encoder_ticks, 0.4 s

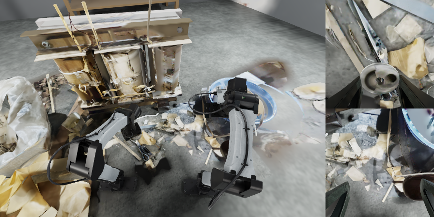R joints -12 77 99 -83 -7 -12, 278 -267 309, 49 2 -87, 3 -100 0, 98. L joints -15 83 60 -65 -3 -47, 241 174 96, 5 4 -100, 54 -84 0, 50. Camera -126 -25 829, 63 3 -78, 4 -100 -1
1911,2923,3174,1101,1967,1910,98,1878,2993,2736,1307,2018,1511,50

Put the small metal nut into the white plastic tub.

1911,2923,3174,1101,1967,1910,98,2075,2904,2719,1299,2012,1744,8
